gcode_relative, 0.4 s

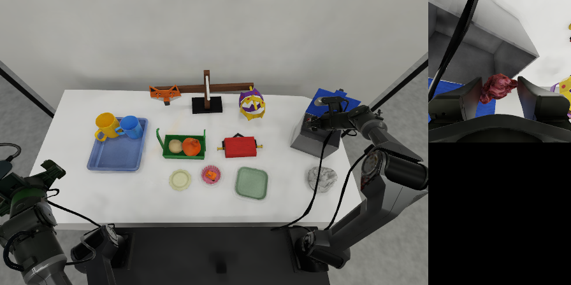R 453 -404 154, 46 15 -87, -17 98 8, 51. L 153 472 331, 56 64 -53, -75 66 2, 92. Camera -4 5 859, 46 -1 -89, 2 -100 2

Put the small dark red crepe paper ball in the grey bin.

T1 G91 G1 X10.6 Y-7.2 Z-56.3 A4.2 B-1.7 C-1.1 S45.8
T2 G91 G1 X0.0 Y0.0 Z0.0 A0.0 B0.0 C0.0 S92.9
